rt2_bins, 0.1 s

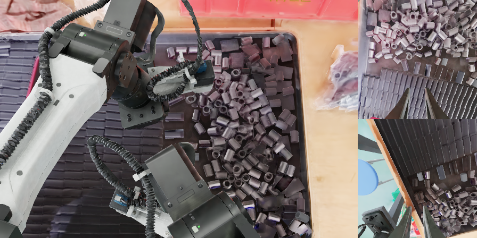R 177 -46 95, 7 16 -99, 94 -34 1, 19. L 372 -1 97, 7 -29 -95, -98 -21 -1, 26. Camera 130 -68 787, 30 5 -95, 2 -100 -5

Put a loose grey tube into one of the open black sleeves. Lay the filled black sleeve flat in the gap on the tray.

0 127 129 125 127 129 130 205 128 127 124 129 129 125 186
